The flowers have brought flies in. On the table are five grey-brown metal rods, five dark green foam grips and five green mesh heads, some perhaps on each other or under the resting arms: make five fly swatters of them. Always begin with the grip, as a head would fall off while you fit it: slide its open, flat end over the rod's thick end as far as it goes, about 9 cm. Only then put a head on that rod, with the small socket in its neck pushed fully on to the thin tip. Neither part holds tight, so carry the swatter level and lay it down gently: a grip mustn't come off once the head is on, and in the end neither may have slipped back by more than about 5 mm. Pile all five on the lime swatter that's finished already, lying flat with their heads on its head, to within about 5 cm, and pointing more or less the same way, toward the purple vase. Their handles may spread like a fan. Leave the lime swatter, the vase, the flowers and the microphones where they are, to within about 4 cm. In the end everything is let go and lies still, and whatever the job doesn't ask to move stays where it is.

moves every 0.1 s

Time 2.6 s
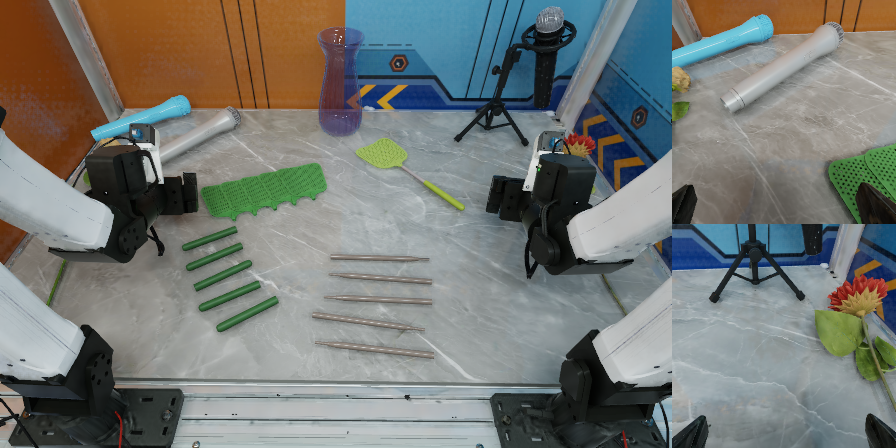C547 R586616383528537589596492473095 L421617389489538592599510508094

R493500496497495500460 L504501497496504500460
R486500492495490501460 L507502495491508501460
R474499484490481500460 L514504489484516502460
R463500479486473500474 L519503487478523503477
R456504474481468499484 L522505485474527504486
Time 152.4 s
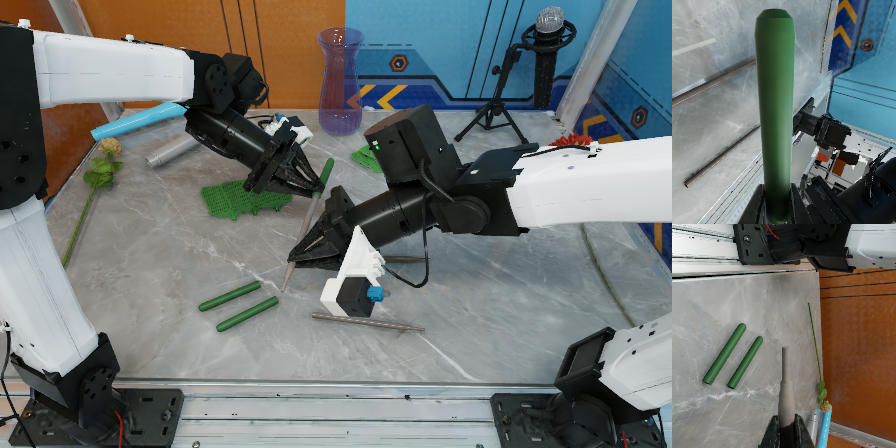C547 R486596326413549492451414512009 L494597357582552476553415496012

L500501515511498501500
L500501516510498501500
L500501516510498501500
L500501516510498501500
L500502516509499501500
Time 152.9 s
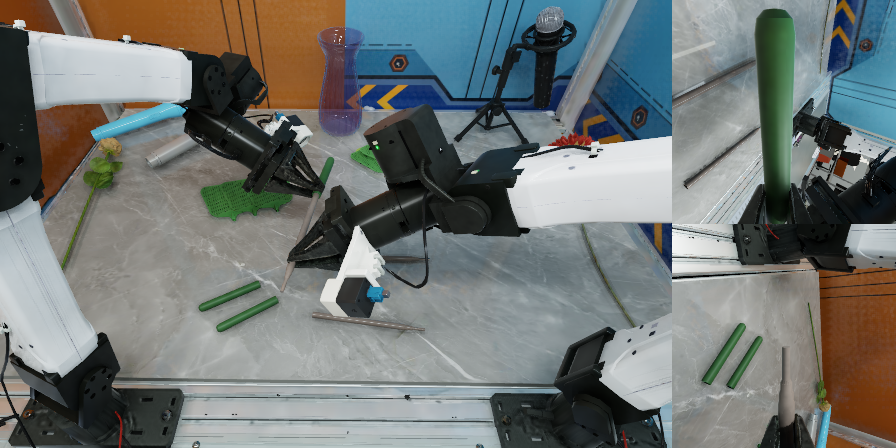C547 R486596326413549493451414512009 L494596358582552477552415494012

L500502515509499501500
L500502514508499502500
R500501498 L500502512507499501500
R500502497 L500501510505499501500
R500501497 L499501509504499501500
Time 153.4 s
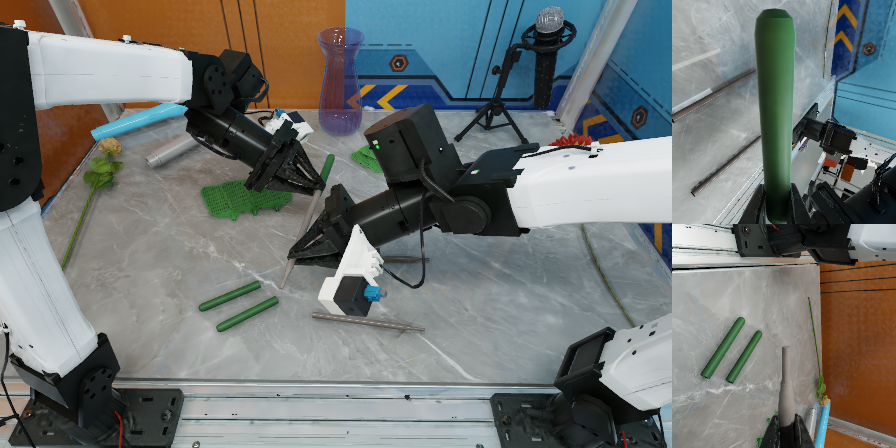C547 R486596328413549495451414511009 L494597359581554479554416491012

R500501497 L500500506
R501501497 L501498504
R500501496 L501498502
R500501497
R501501497
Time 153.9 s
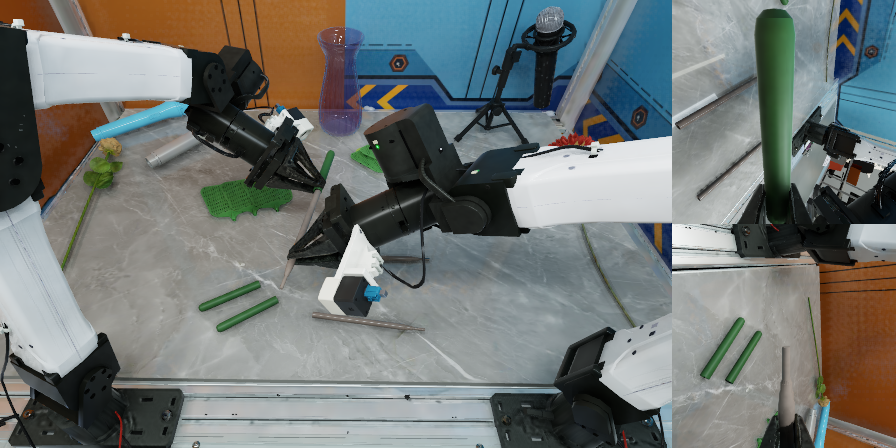C547 R486596327413549495451414511009 L494597360581555481554417488012

R501501498
R501502498
R501502498
R500502499
hold
hold
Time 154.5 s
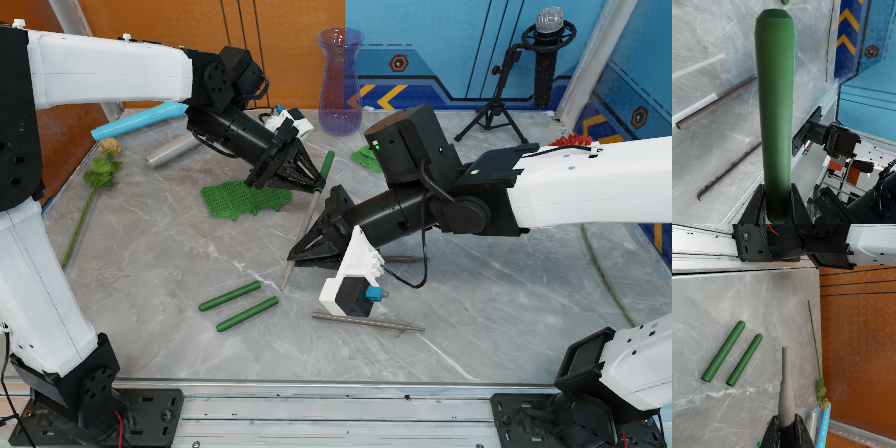C547 R486596327413549494451414511009 L494597361581555481554417489012

hold
hold
hold
hold
hold
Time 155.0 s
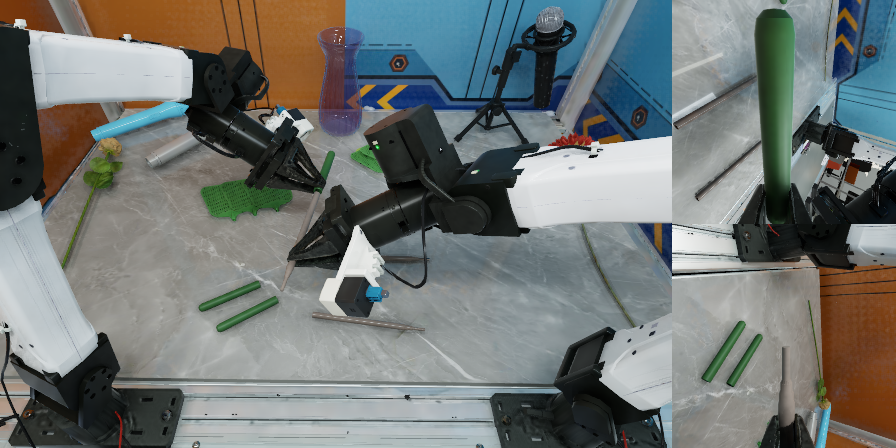C547 R486596327413549494451414512009 L494597360582555480553416489012

L499501500493495502500
L499502500486490503500
L499502500479486505500
L498503499474483505500
L498503498480487504500
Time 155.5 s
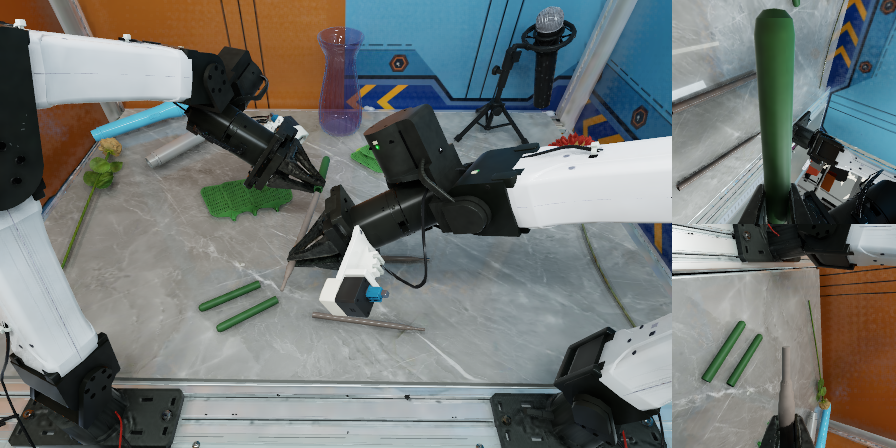C547 R486596327413549494451414512009 L494597361582554481557418509012

L498503496486491503500
L498503494492495502500
L498503492495497502500
L498503491497498501500
L498502490
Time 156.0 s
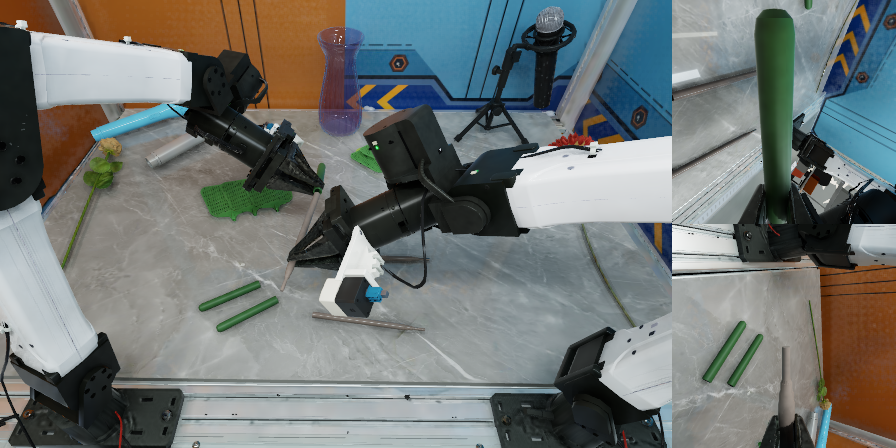C547 R486596327413549494450414512009 L493598360582554480558420519012

L498500490
L498497489
L499495491
L499495492
L500496493
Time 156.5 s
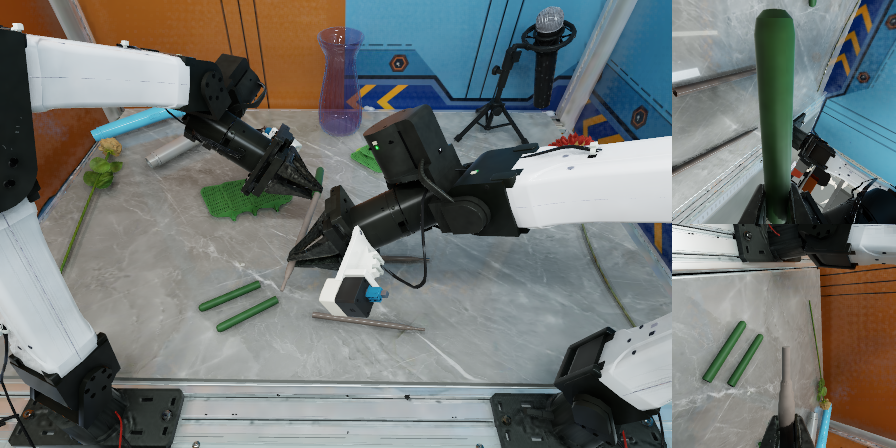C547 R486596327413549494450414512009 L493599359582554481558421520012

L500497493
L500496493
L499496493
L499497495
L500498497
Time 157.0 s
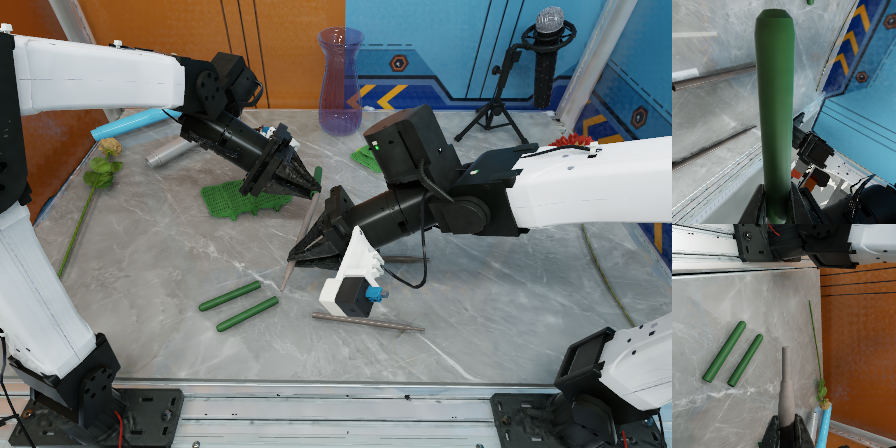C547 R486596327413549494450414512009 L492598358582554481557420520012

hold
hold
hold
hold
hold
hold
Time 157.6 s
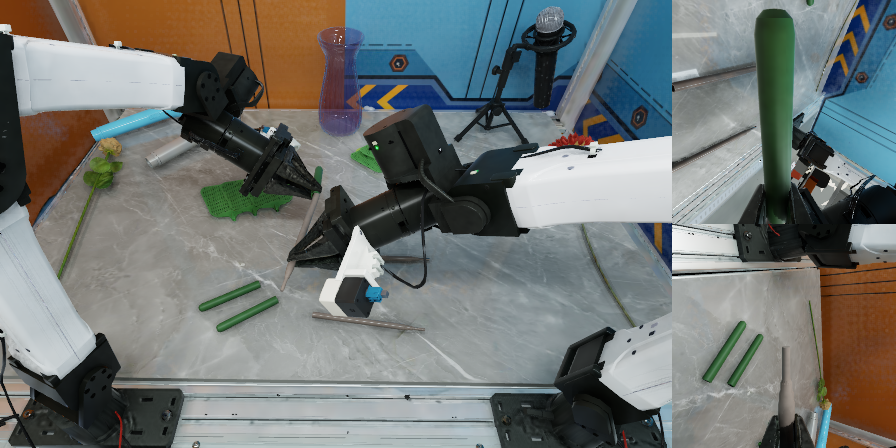C547 R486596327413549494450414512009 L493598358582554482557420520012

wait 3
L501499500
L503497499
L504496499
L506495500
L506494501
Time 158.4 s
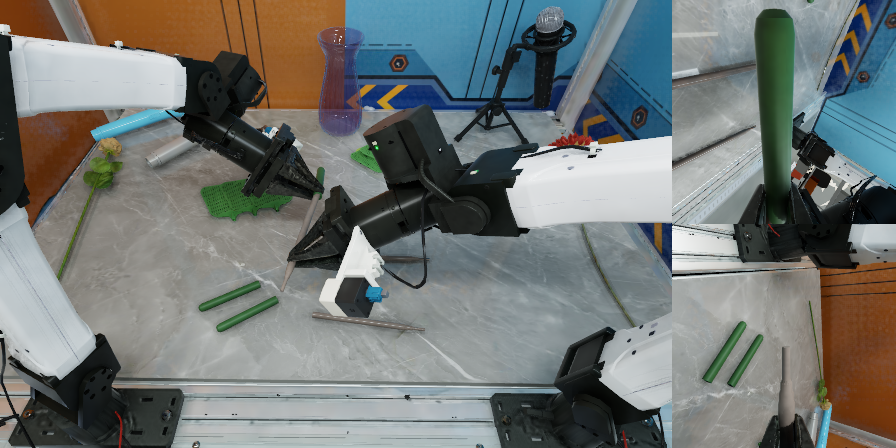C547 R486596327413549493450414512009 L494597357582555481558421520012

L506494502
L506493502503502499500
L505493502507505498500
L505492502511508497500
L505492503514509496500
